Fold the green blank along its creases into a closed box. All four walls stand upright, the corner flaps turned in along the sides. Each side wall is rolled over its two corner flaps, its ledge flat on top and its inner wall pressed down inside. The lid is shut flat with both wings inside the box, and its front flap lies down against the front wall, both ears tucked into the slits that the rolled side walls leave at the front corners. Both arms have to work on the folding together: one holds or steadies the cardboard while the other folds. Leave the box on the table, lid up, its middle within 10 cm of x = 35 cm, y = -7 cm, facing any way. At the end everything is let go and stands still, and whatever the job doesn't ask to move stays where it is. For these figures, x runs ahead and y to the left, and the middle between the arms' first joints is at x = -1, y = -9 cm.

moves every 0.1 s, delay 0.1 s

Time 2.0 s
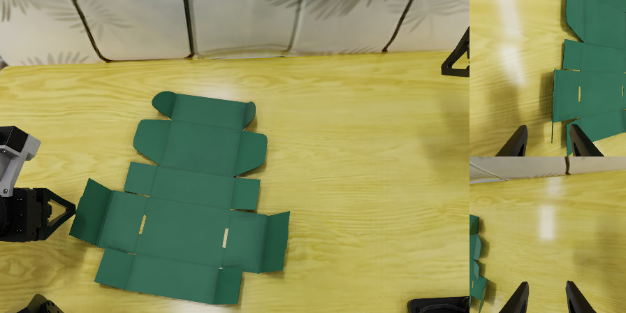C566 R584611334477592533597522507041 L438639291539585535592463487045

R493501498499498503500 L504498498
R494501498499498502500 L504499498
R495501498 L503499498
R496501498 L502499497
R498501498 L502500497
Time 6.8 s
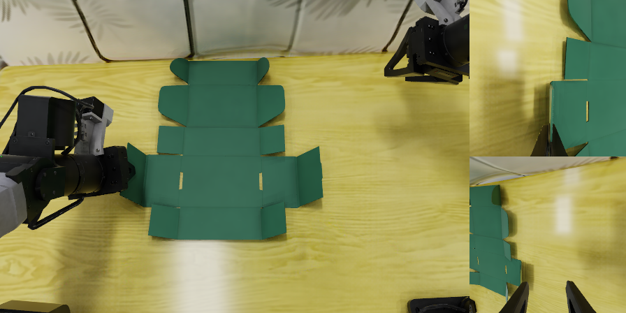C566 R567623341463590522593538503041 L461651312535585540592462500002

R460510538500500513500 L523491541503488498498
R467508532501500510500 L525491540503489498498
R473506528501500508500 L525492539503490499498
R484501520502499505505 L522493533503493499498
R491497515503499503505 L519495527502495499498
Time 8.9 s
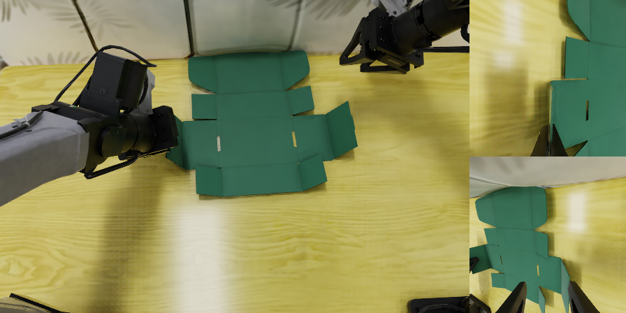C566 R554631352454587519588547502045 L476650328533584542592461506002

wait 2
R497498500501499502500
R493495501502497504500
R486498508502495511500 L500500500500501501514
R481501515501493516500 L500500500500501501509
R477510526499493521500 L500502496498501501524
R475516533497492525500 L498506491496502502517
R478520537496495525500 L494502485493502502520
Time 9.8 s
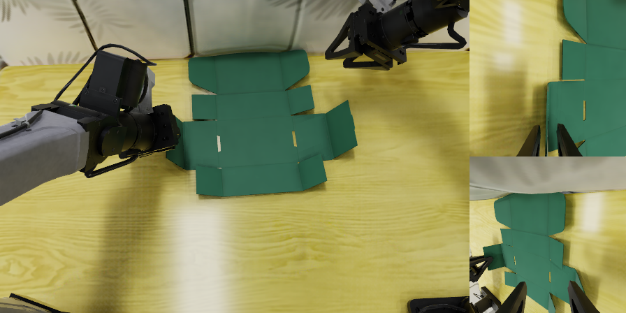C566 R547633357440579514580560506045 L476650329533584543592461506023

R480521537495496525500 L491497479491503503511
R485518529496498519505 L486484479492502503506
R489516523497499514505 L483471482494502502500
R497509513499500506500 L482462493499498501500
R503505510501501501500 L483463502503495500500
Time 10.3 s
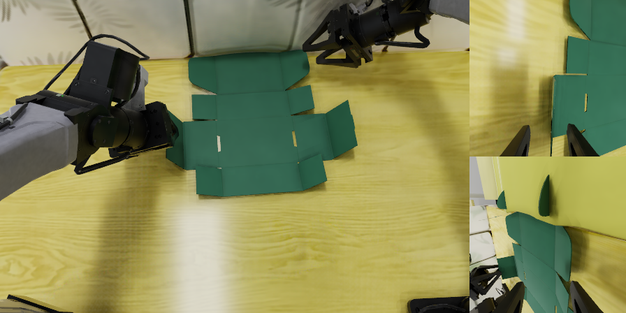C566 R540645370424564507565576503050 L473645327531586540592463508039

R505503507 L495473505506492500500
R504505507502502500500 L504480508509489499500
R503512505 L519483504510489499500
R502519503 L530483501512490499500
R503523498 L530486497511493499492
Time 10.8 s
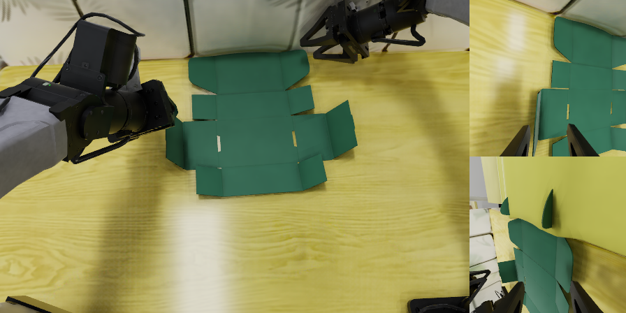C566 R539645373423563510564577506050 L476635331529581550591460511039

R503527493495500499500 L523490496509494499492
R504523490494500498500 L516497500509493499482
R504519489494500498500 L514502504509492499486
R504513490495500499500 L522510505509491499485
R505511491496500499500 L529519507509490499491
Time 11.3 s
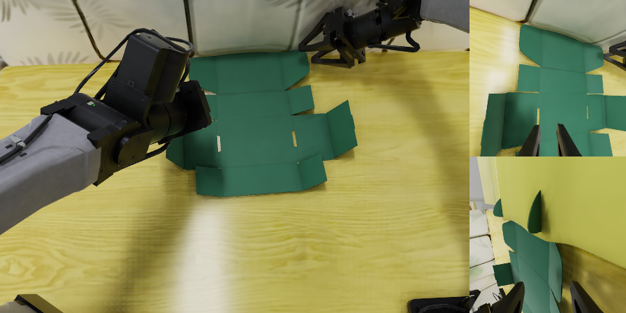C566 R539649373423563510564577505050 L490631332530573561589456508016

R505511491496500499500 L536529504507492499494
R505511491496500499500 L537532502506494500500
R504511491496500499500 L530536502505496500500
R504511491496500499500 L525540504503498501500
R503509492497500499500 L514539504501499502500
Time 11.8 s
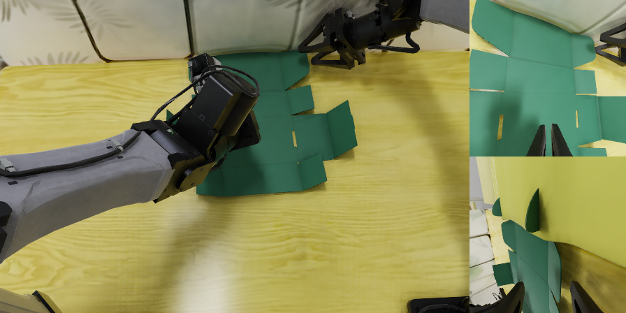C566 R540650372423563509564577504050 L507643332530569565589455506007

R503506495 L507537501499500503500
R502503497 L501524500500500503492
L498516498501500502492
L497513498
R501498501 L496516496
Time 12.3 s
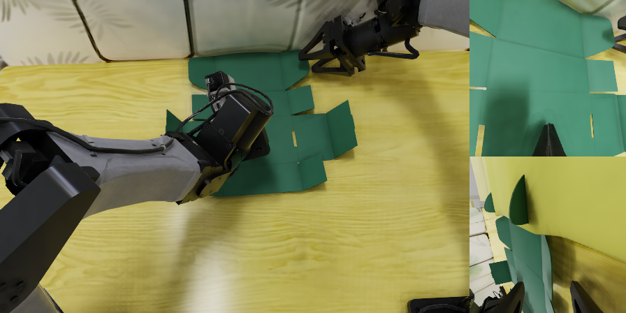C566 R540652370423564507564577502050 L511653333530571564590456506000

R501498502 L493522493498499504500
R501498502 L490524491497499506500
R501498502 L488522489497499506500
R501498501 L487519489497499506500
R501498501 L488517490497499506500
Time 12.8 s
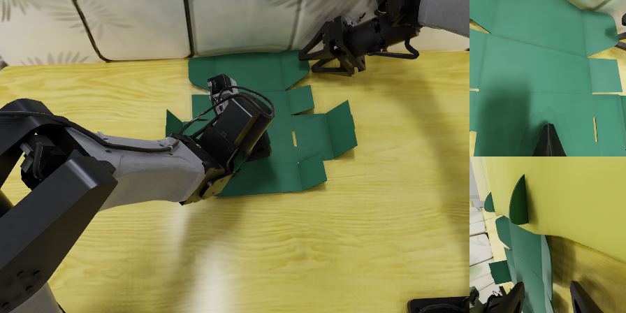C566 R540652370423564507564577502050 L512656333530571564590457506000

R501498501 L488516491497499505500
R501498501 L489515491497499505500
R501498501 L488515491497499505500
R500498501 L489515491497499505500
L489515491498499505500
L489514492498499505500
L492510494499499504500
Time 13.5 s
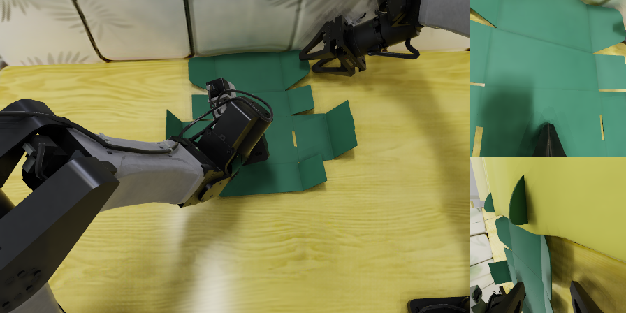C566 R540652370424564507564577502050 L511657332529572563590458506000

L493509495498500504500
L493509495498500503500
L494508496497500503500
L494508496497500503500
L494508495497500504500
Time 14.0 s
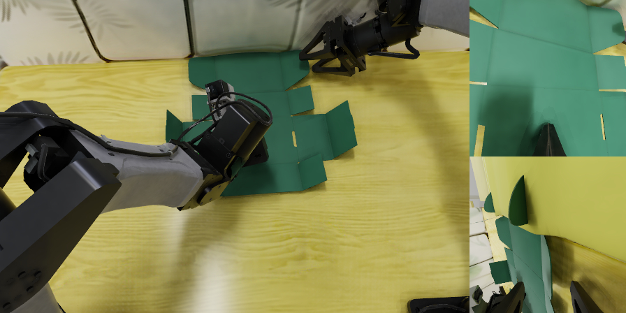C566 R540652370424564507564577502050 L510658332529571564590458506000

L494508495497500503500
L495507496498500503500
L495507496498500503500
L495507496498500503500
L495507496498500503500
L495507496498500503500
L496507496498500503500
L496506496498500503500
R497499503 L496506496498500502500
R493499505500501500500 L496507496497500502500
R488499508501502500500 L496506496497500502500
R483498511502503500500 L497506496497500502500
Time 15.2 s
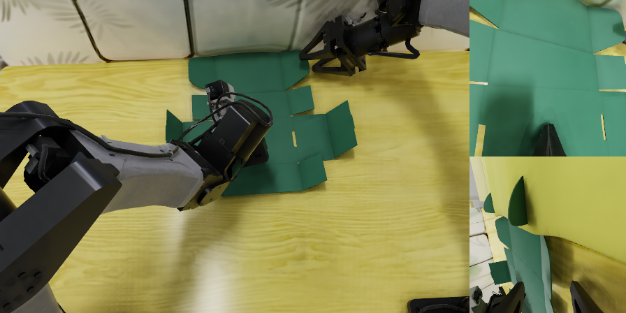C566 R540652371424564508565576502050 L510658332529571565591458506000

R479496520507506500500 L497506496497501502500
R475493528512508501500 L497506496497501502500
R481492529518514501500 L497506495497501502500
R490491525521520502500 L497506495497501502500
R497500506514518501500 L497506495497501502500
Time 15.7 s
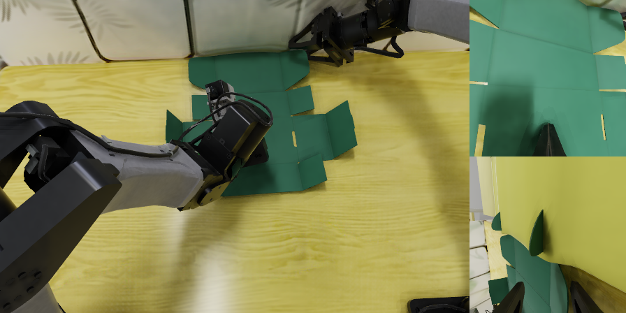C566 R535652377426564522566575505050 L510658332529571565591458506000

R497499497510513500500 L497506495497501502500
R495500492504505500480 L497506495497501502500
R493504486499499500480 L497506495497501502500
R493502490498498500480 L497506495497501502500
R494500492499498500490 L497506495497501502500
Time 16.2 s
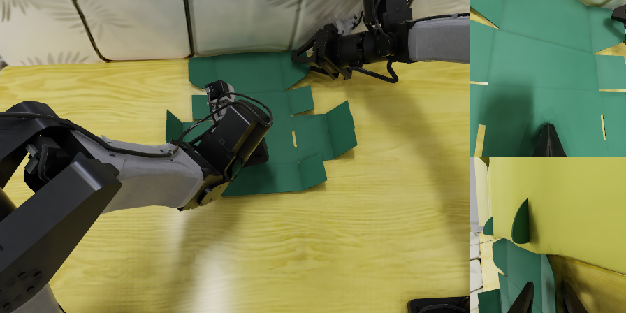C566 R536655374430563533567574502028 L510658332529571565591458506000

R494500492499498500495 L497506495497501502500
R494500492 L497506495497501502500
R494500492 L497506495497501502500
R494500492 L497506495497501502500
R495500493 L497506495497501502500
R497499496 L497506495497501502500
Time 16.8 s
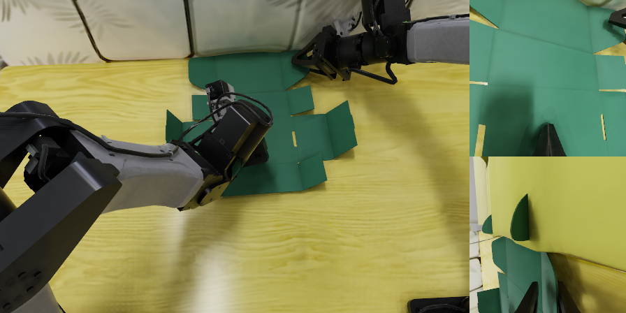C566 R535655372430563532567574502021 L510658332529571565591458506000

R499498498 L497506495497501502500
L497506495497501502500
L497506495497501502500
L497506495497501502500
L497506495497501502500
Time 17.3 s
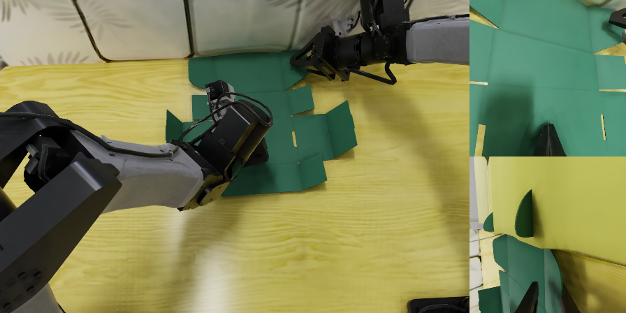C566 R535655372429564531568574503021 L510658332529571565591458506000

L497506495497501502500
R500500499 L497506495497501502500
R500500498 L497506495497501502500
R499500499 L497506495497501502500
R499498500 L497506495497501502500
R499498500499500501490 L497506495497501502500
R499499499498500500490 L497506495497501502500
R500497497497500500484 L497506495497501502500
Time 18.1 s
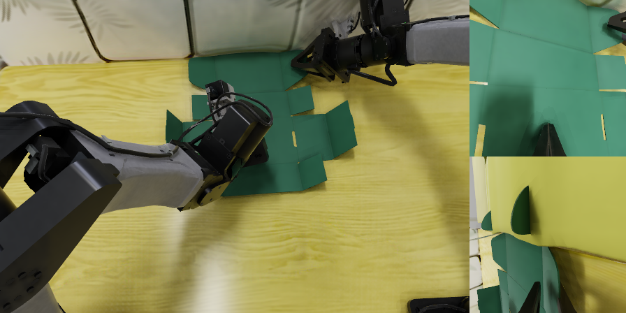C566 R535655371430564531568574502014 L510658332529571565591458506000

R500495496496500500489 L497506495497501502500
R503493495495501498500 L497506495497501502500
R505494493492502498500 L497506495497501502500
R505489491491502498500 L497506495497501502500
R505487488489502498500 L497506495497501502500
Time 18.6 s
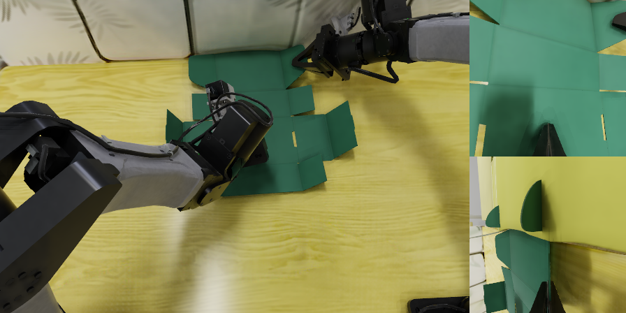C566 R534652370428563529567574503002 L510658332529571565591458506000

R505489484487502498499 L497506495497501502500
R505492481485502498499 L497506495497501502500
R505494479483502498499 L497506496497501502500
R505496476481502498499 L497506496497501502500
R505499474479502498499 L497506495497501502500
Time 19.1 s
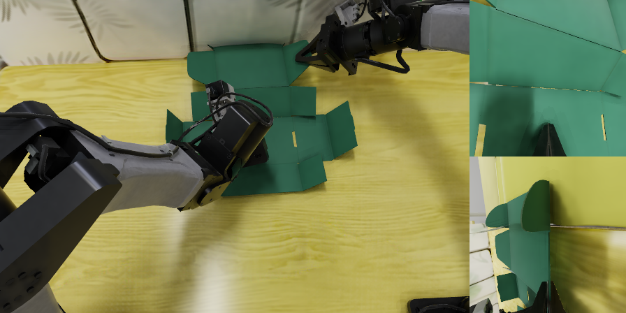C566 R534644366428565525567574498002 L510658332528571565591458506000

R505501473479502497499 L497506496497501502500
R505504474479502497499 L497506495497501502500
R505506476480502497499 L497506495497501502500
R504506482484502497499 L497506495497501502500
R503506488487502497499 L497506496497501502500
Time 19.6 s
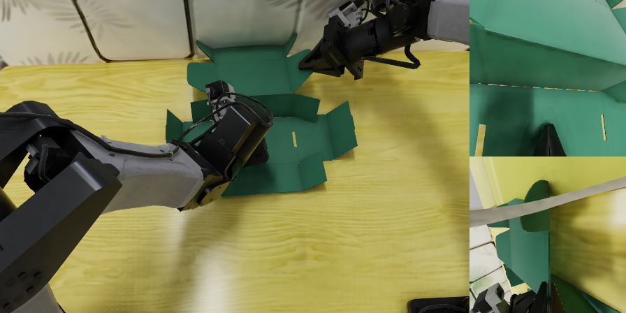C566 R535642359429569514567573486002 L510658332528571565591458506000

R503505496493502497499 L497506496497501502500
R502503502497502498499 L497506495497501502500
R502503505 L497506495497501502500
R502503505 L497506496497501502500
R502503504498502498499 L497506496497501502500
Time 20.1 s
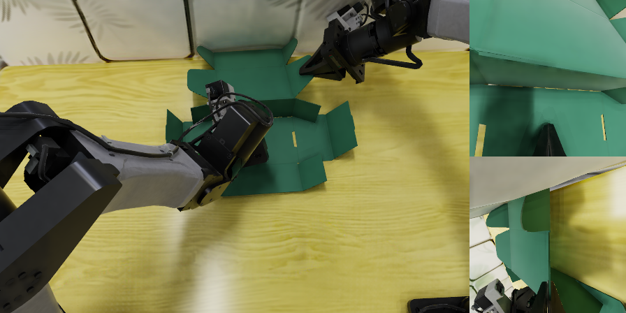C566 R535643357429570510568571482002 L510658332528571565591458506000

R502503504498502498499 L497506496497501502500
R502503504498502498499 L497506495497501502500
R502503505 L497506495497501502500
R502503505 L497506496497501502500
R501503505 L497506496497501502500
R500503505 L497506496497501502500
R500503504 L497506496497501502500
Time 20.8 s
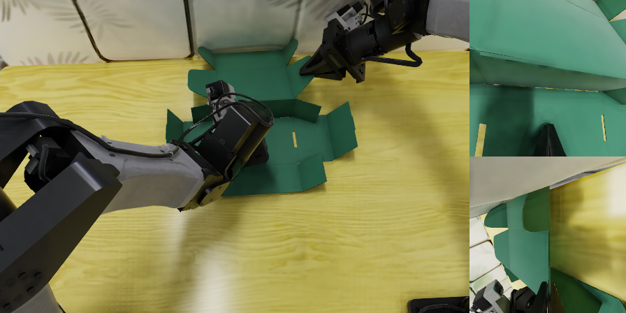C566 R535643357431572509569569481002 L510658332529571565591458506000

R500503503 L497506496497501502500
R499503502 L497506496497501502500
R499502502 L497506496497501502500
R499502502 L497506496497501502500
R499502501 L497506496497501502500
R499502501 L497506496497501502500
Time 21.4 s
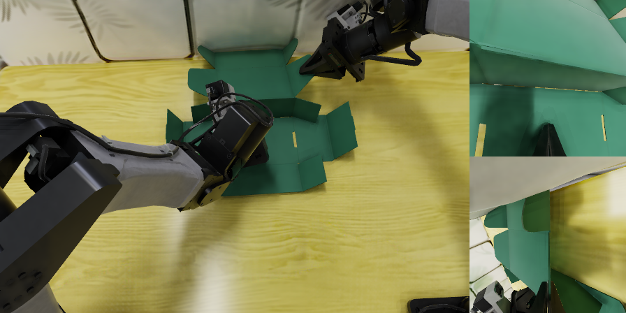C566 R535643357431572510569569481002 L510658332529571565591458506000

R499502501 L497506496497501502500
R500502501 L497506496497501502500
R500502500 L497506496497501502500
R500502499 L497506496497501502500
R500502498 L497506496497501502500
R500502498 L497506496497501502500
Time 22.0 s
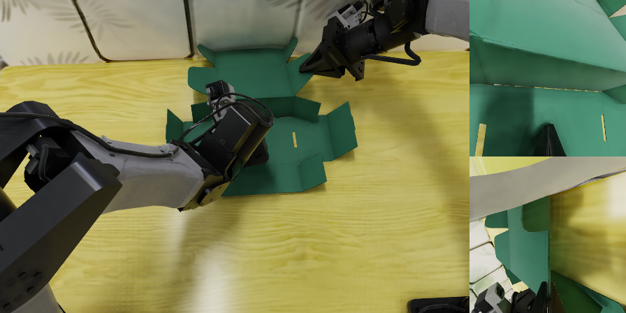C566 R535643358431571510569570481002 L510658332529571565591458506000

R501502498 L497506496497501502500
R501502498 L497506496497501502500
R501502498 L497506496497501502500
R500501497 L497506496497501502500
R500501497500500500499 L497506496497501502500
R500501495 L497506496497501502500
R501501493 L497506496497501502500
R502501492 L497506496497501502500
R502501491 L497506496497501502500
R501500491500498497499 L497506496497501502500
R501500490500498497499 L497506496497501502500
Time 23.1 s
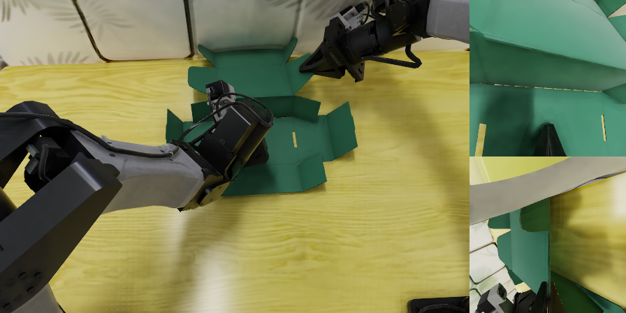C566 R535643359429569511566572479002 L510658332529571565591458506000

R501500490500498497499 L497506496497501502500
R501500490500498497499 L497506496497501502500
R502501488499497497514 L497506496497501502500
R502501485498496496512 L497506496497501502500
R506497483497496496522 L497506496497501502500
R509490482498495497513 L497506496497501502500
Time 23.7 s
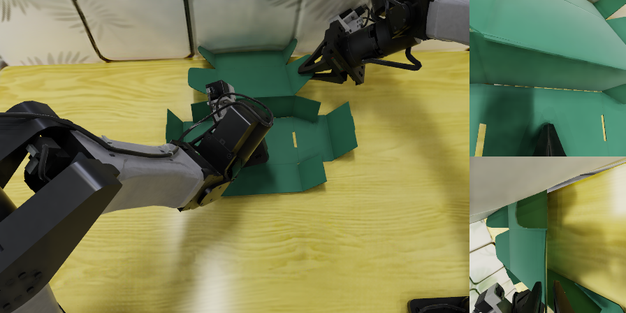C566 R536644357429570510567571477017 L510658332529571565591458506000

R515482484499495498506 L497506496497501502500
R520474486501495498500 L497506496497501502500
R523471490504496497500 L497506496497501502500
R526469495506497496500 L497506496497501502500
R522475493507493490508 L497506496497501502500
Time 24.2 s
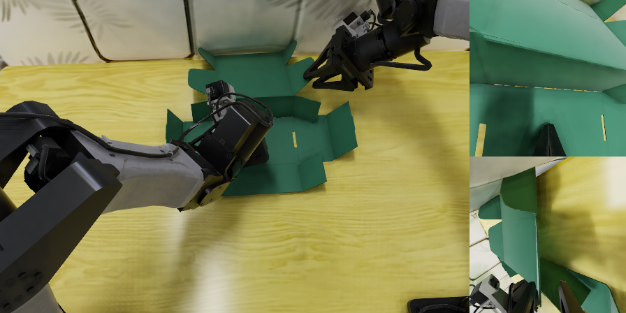C566 R539643353431572505569568476026 L510658332528571565591458506000

R519481489508489484508 L497506496497501502500
R513479487510484479507 L497506496497501502500
R510474488513480476500 L497506496497501502500
R497469491516481480506 L497506496497501502500
R487468494517483484505 L497506496497501502500
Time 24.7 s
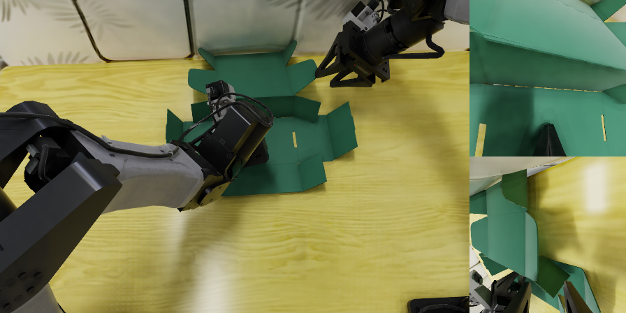C566 R544641352445583504582555488037 L510658332528571565591458506000

R484475490513490493511 L497506496497501502500
R482479488510495499509 L497506496497501502500
R490481488507497501511 L497506496497501502500
R496484492505497501507 L497506496497501502500
R497487500506498501500 L497506496497501502500
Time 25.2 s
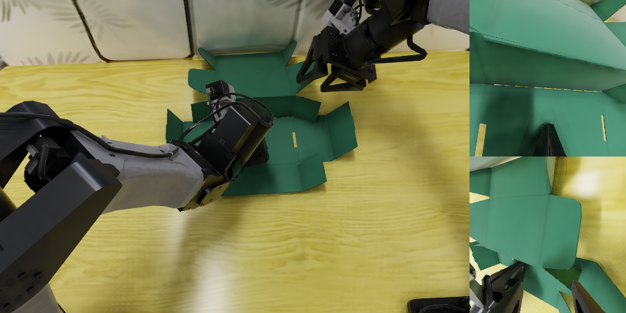C566 R537638347450587505587550500054 L510658332528571565591458506000

R496489504507498501500 L497506496497501502500
R493496504507499501500 L497506496497501502500
R490501504507499501500 L497506496497501502500
R489506501506498500500 L497506496497501502500
R489509500505498500500 L497506496497501502500
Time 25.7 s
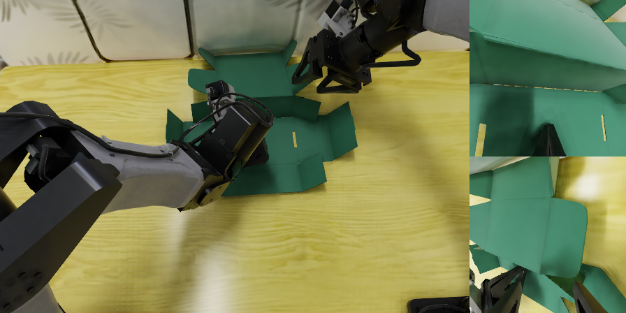C566 R535640348449586507586551500056 L510658332528571565591458506000

R491509498503497499500 L497506496497501502500
R494510496502497498500 L497506496497501502500
R497508497501497498500 L497506496497501502500
R500508497500497497500 L497506496497501502500
R501506496501499498500 L497506496497501502500
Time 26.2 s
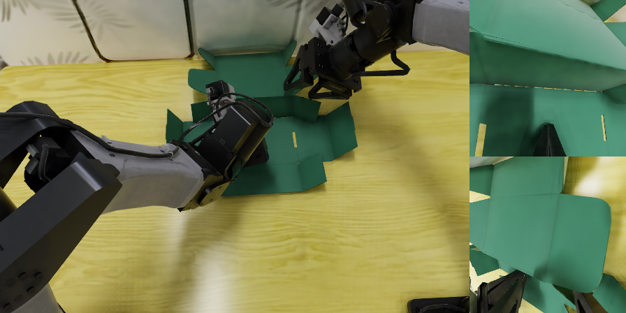C566 R532643347448585507586552502056 L510658332528571565591458506000

R500504495 L497506496497501502500
R499503489502500498500 L497506496497501502500
R497498487503500498500 L497506496497501502500
R495494484504499499500 L497506496497501502500
R493486485506499500500 L497506496497501502500
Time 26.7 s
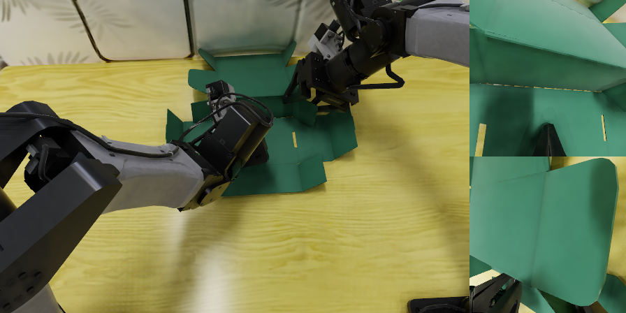C566 R532649342450587504587550498056 L510658332528571565591458506000

R491481488507499500500 L497506496497501502500
R489481489507499500500 L497506496497501502500
R489483489506498500500 L497506496497501502500
R491486489505497500500 L497506496497501502500
R496486493505497500500 L497506496497501502500
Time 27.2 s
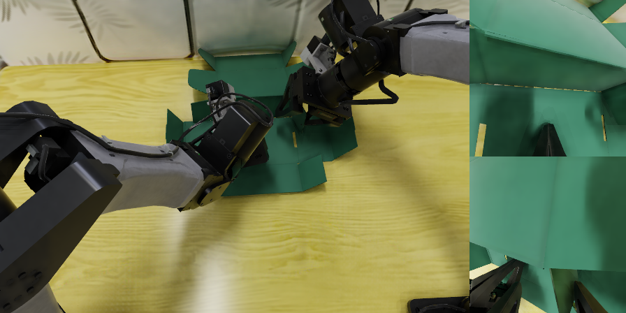C566 R529649335451587504587549499056 L510658332528571565591458506000

R499485496505496500500 L497506496497501502500
R500485499506497500500 L497506496497501502500
R500484500506497500500 L497506496497501502500
R500484500506497500500 L497506496497501502500
R500484500506497500500 L497506496497501502500
R500484500506497500500 L497506496497501502500
R500487500505497500500 L497506496497501502500
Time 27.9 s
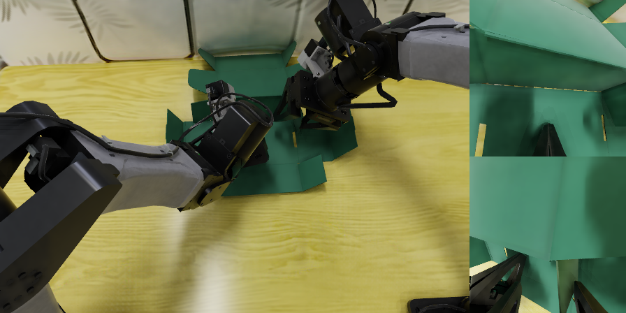C566 R528648334451587504587549500056 L510658332528571565591458506000

R501493499503497500500 L497506496497501502500
R501500498 L497506496497501502500
R502503498 L497506496497501502500
R501503498 L497506496497501502500
R501502498 L497506496497501502500
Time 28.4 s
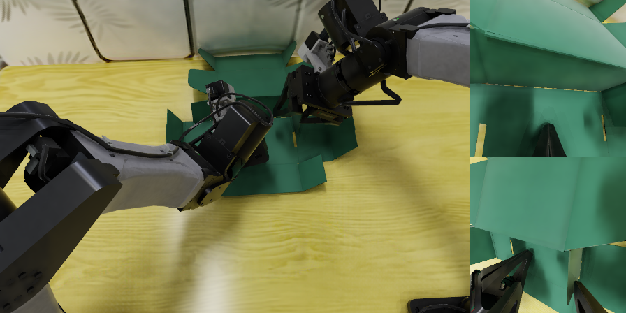C566 R528645334450586507587550505056 L510658332528571565591458506000

R501502499 L497506496497501502500
R501502499 L497506496497501502500
R501502499 L497506496497501502500
R501502499 L497506496497501502500
R501502499 L497506496497501502500
L497506496497501502500
L497506496497501502500
R507498497499502497500 L497506496497501502500
R513495495498503494500 L497506496497501502500
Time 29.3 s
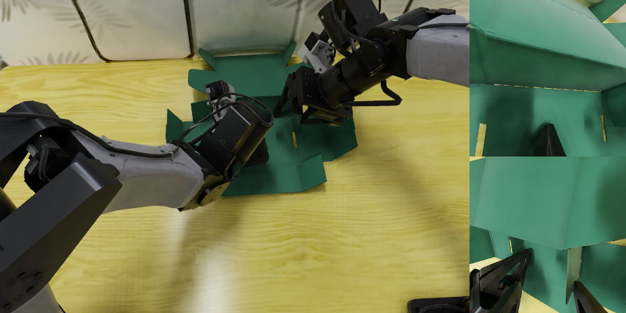C566 R528645334450587506587549505056 L510658332528571565591458506000

R516483497500504493500 L497506496497501502500
R516471500503504494500 L497506496497501502500
R508460514510505499500 L497506496497501502500
R500455527515507504500 L497506496497501502500
R498460529521510507495 L497506496497501502500
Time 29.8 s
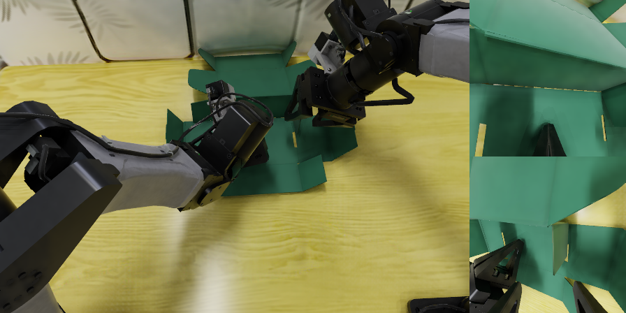C566 R532641332457590507590543503056 L510658332528571565591458506000

R500466527525513508495 L497506496497501502500
R509473513528517509500 L497506496497501502500
R516478501529519509500 L497506496497501502500
R519481491529520509500 L497506496497501502500
R519478489529520509500 L497506496497501502500
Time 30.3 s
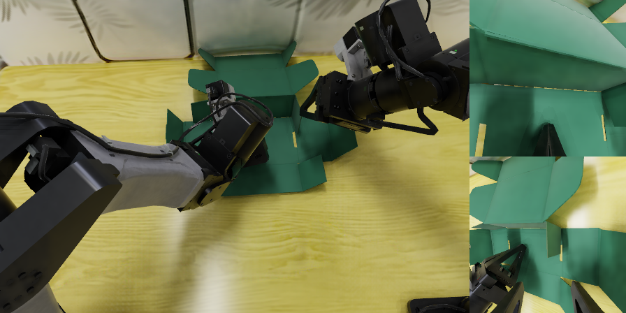C566 R538636328456584532589545502051 L510658332528571565591458506000

R517475491530520511500 L497506496497501502500
R515474492531519513500 L497506496497501502500
R506484494527516515495 L497506496497501502500
R498494495524513517495 L497506496497501502500
R493508496516508513500 L497506496497501502500
